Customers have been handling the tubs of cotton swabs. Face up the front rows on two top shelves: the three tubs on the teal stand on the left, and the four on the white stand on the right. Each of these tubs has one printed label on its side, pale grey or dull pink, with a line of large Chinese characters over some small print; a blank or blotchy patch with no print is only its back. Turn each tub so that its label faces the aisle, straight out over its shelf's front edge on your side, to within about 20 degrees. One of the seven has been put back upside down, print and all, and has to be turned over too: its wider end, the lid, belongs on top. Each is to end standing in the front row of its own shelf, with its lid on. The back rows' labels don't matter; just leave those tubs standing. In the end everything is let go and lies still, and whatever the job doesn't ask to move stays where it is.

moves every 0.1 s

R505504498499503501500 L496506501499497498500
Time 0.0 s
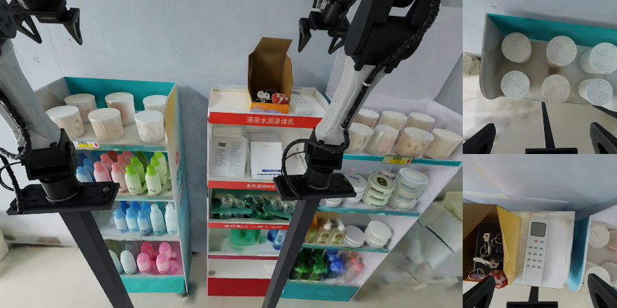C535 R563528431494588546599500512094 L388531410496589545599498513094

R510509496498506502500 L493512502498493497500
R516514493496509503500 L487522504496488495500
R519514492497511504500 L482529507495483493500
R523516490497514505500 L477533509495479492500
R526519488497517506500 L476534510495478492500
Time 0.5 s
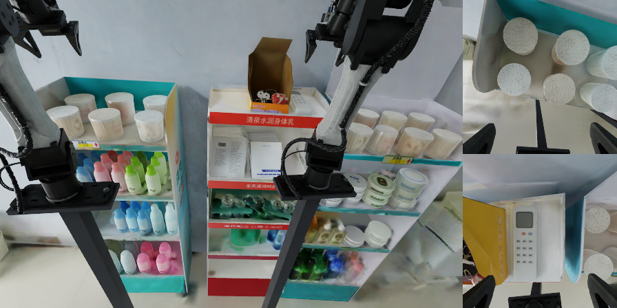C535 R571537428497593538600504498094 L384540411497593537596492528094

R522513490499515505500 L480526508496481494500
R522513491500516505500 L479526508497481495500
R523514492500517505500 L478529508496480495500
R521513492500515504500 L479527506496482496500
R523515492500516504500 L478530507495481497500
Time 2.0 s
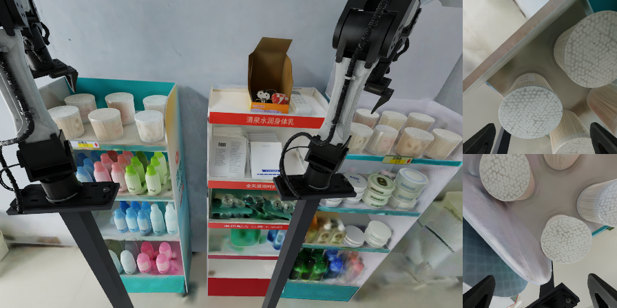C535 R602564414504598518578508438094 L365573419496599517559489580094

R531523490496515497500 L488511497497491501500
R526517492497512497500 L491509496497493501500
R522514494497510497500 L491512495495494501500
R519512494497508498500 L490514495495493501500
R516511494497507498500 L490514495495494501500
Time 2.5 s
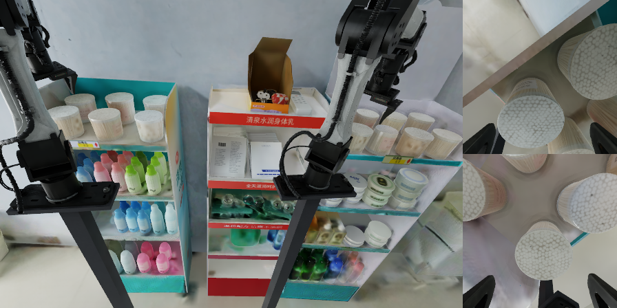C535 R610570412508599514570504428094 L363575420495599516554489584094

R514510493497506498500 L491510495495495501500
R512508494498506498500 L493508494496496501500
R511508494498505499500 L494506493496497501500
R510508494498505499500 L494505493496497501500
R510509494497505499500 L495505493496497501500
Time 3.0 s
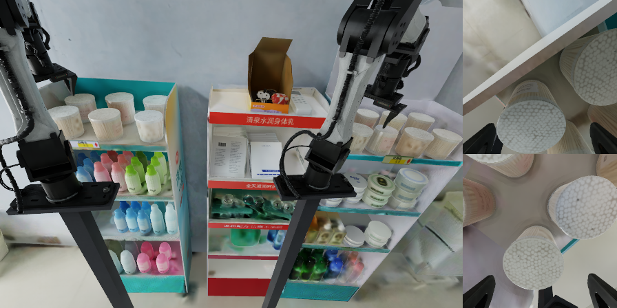C535 R613573411509599512566503425094 L362576420494599515552490585094

R509508494497505499500 L495505493496497501500
R508507495500524502500 L496504494497498501500
R506505495502543504500 L498503495
R504503495505562507500 L499502496
R503503495506574508500 L501502497
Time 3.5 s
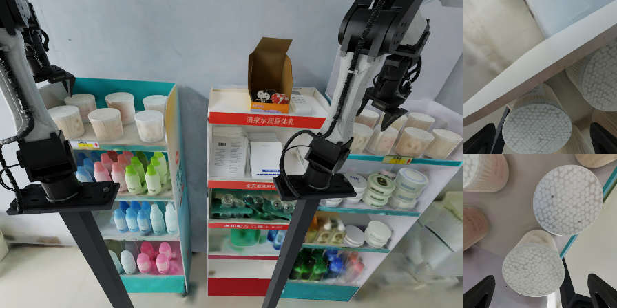C535 R614574411510599511534507406094 L361577419492599513550493586094

R503503495507574508500 L502502498
R503503496506572508500 L502501499
R503503496504551505500
R503502495502532503500
R503502495500517501500
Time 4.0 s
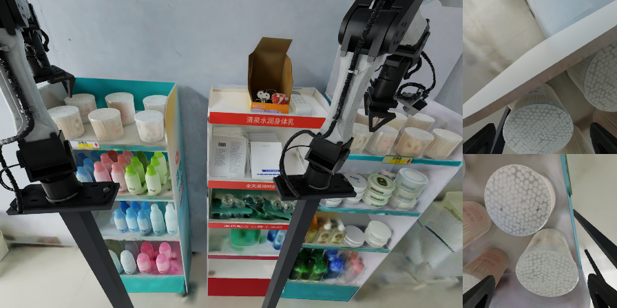C535 R615574411510599511470514406094 L361577419492599512550493586094

R502502495499510501500
R502502495498506501500
R502502495498504500500
R502502495498503500500
R501502496
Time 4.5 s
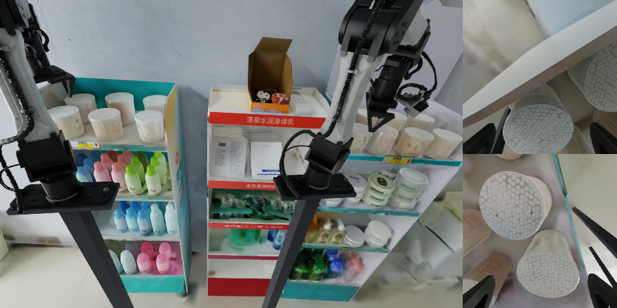C535 R615574410510599511464514408094 L361577419492599512550493586094

R500502497
R499502498
R499501498
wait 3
L514500499499508500500
L528499499499515500500
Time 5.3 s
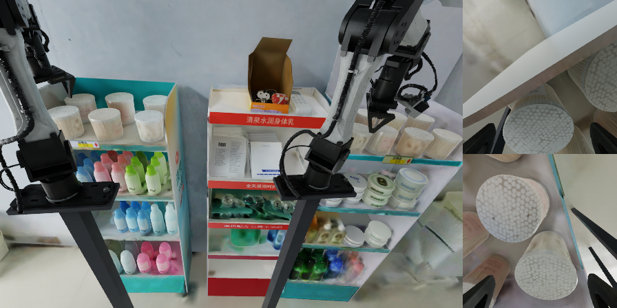C535 R616575410511599509463513408094 L362578419493599511551494586094

L539498497498521500500
L545493498500525501500
L530485498502532504500
L516483498503538505500
L505485499502553507500
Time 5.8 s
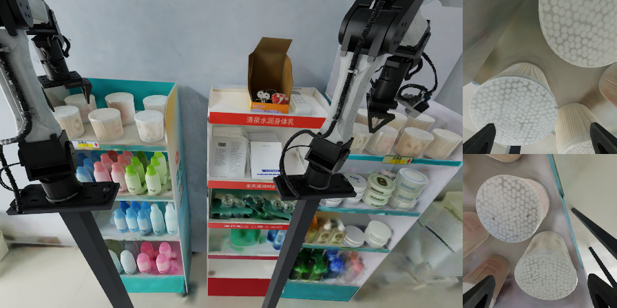C535 R616575410511599509463513408094 L374580418496600509577497564094

L503488498500566508500
L502489498499576509500
L502488498499580510500
L502488498499583510500
L502488499499584510500
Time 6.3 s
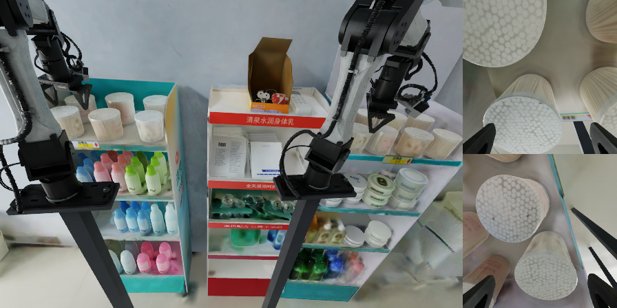C535 R616575410511599509463513408094 L374580418497600509598505483094

L502488499499585510500
L502488498499585510500
R500499500501503500500 L502488499500571509500
R501498500501507500500 L502488499501558507500
R501498500502508500500 L507496501499540504500
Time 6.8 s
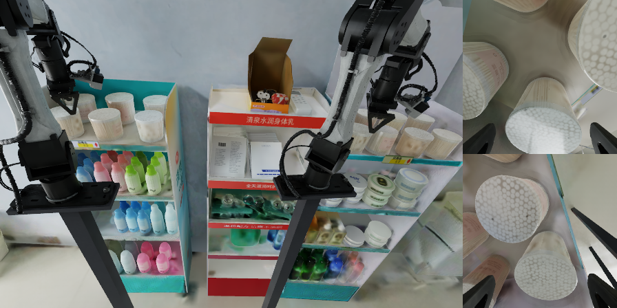C535 R616575410511599509461513409094 L373580418497600509552509415094

R501498500502508500500 L511503503498527501500
R503506499499507503500 L513513504495517499500
R504514499496507505500 L512522504492512497500
R503523500494505508500 L505525500491506496500
R502526502493504509500 L498520498493503497500
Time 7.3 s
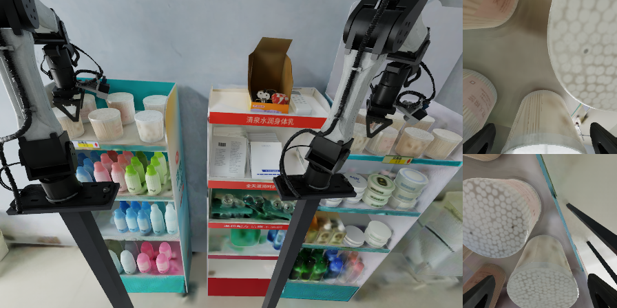C535 R616581409504600504456505410094 L376588418501600500538499407094

R496520506495500506500 L488507496498499498500
R490514509496498504500 L481499494500496499500
R485505512499495502500 L475496491501494500500
R482503513499494501500 L476496491501493500500
R485502509499496501500 L483496494501496500500
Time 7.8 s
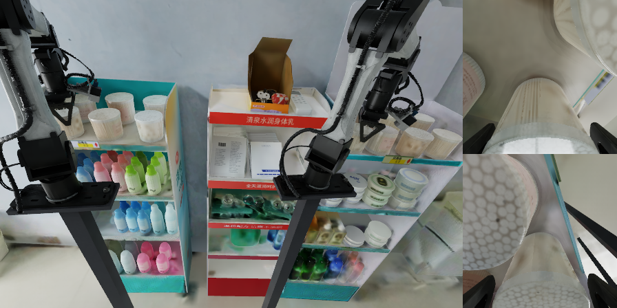C535 R613585410499600499460498408094 L370589415502600498545497411094

R489501506 L488496496501498500500
R493500504500500500500 L490496497501499500500
R494499503 L492496498
R495498504 L493496499
R496498504501500499495 L496496501501501500495
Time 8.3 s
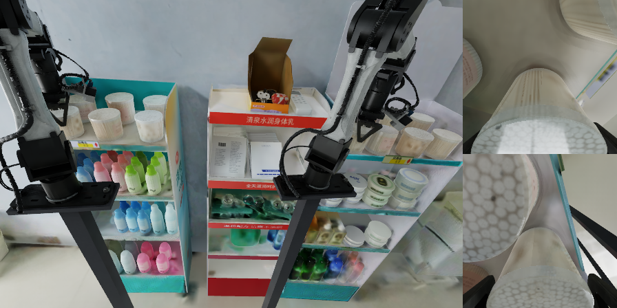C535 R610586411498600498463497407093 L367589413502600498548497412093

R497498504501500499495 L497496501501501500495
R497498504501501499491 L497496501501501500491
R498497504501501499491 L497496500501501500491
R498497503501501499491 L497496500501501500491
R499497502501501499491 L498496500501501500495
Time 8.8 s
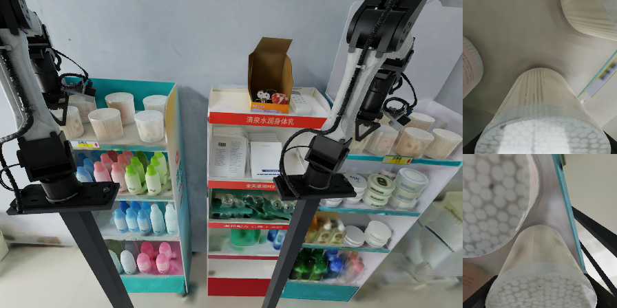C535 R610586412498600498463497407081 L367589413501600498548498412088

R500497502501501499491 L499496501501501500495
R500497501501500499491 L500496502501501500495
R500497501501500499495 L501497502501500500506
R500497501501500499495 L501498500
R501491497503501497495 L507492499502502501500
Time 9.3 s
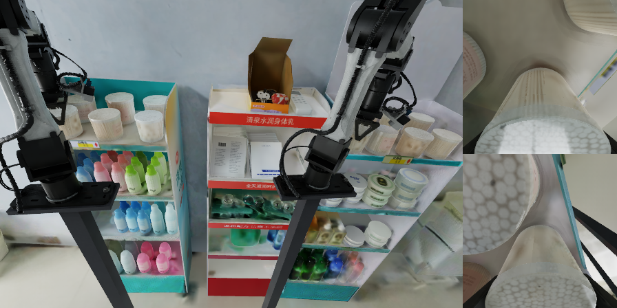C535 R609586412498600498462498408079 L366589413501600499547498412088

R500484493505502495506 L512485500504503502500
R501486494504487496500 L512485499504487502500
R502491496502472497500 L510486498503470501500
R502499497498451498500 L509492496502448499500
R502502497496437498500 L509496496501433498500
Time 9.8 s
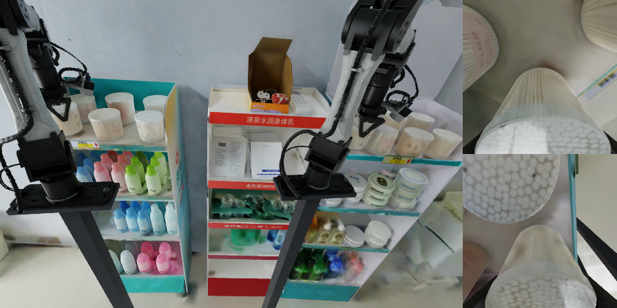C535 R609581411503600503480504402079 L367586414500600502564502423088

R502502497496440499500 L508497497502423498500
R502502497497448499500 L507497497502418498500
R502502497498466500500 L507497497502415498500
R502502497498479500500 L507497497502414498500
R502502497498489501500 L507497498502427498500
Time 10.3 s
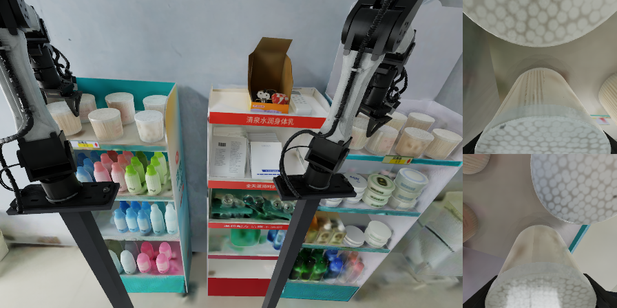C535 R609581411504600504534502406079 L367586414499600501600500506088

R502502497499493501500 L507497498502440499500
R502502497499496501500 L507497498502461499500
R502502497499497501500 L507497498502477500500
R501502497 L507497499502488500500
R501502498 L507497499502493500500
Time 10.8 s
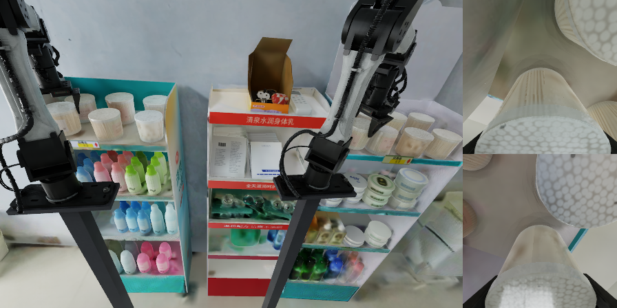C535 R609581411504600504539502408079 L367586414499600501585500553088

R500502499 L508497499502496500500
R499502499 L508497499502497500500
R499502500 L506496500
R499502500 L503496502
R499502500 L501497502
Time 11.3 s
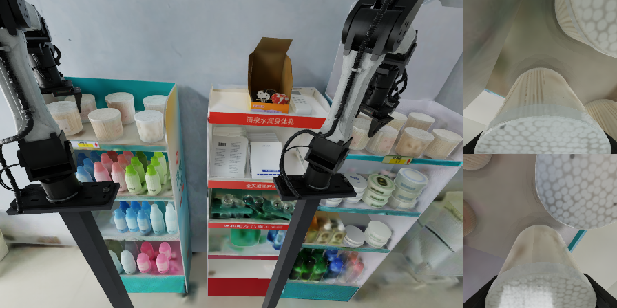C535 R609582411504600503540502408079 L369585413499600502583500556088

hold
hold
hold
L499500502
L499501502
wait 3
